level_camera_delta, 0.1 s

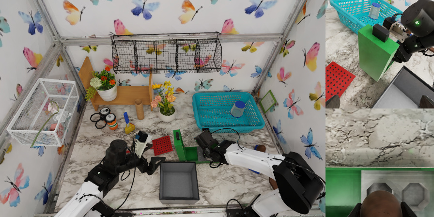R 200 836 417, -1 89 46, 100 -1 4, 42. L -36 683 345, 80 36 48, 58 -28 -76, 91. Camera 886, -1 76 65, 100 1 0

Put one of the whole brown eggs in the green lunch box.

R495512500499497502495 L500497498501500500501
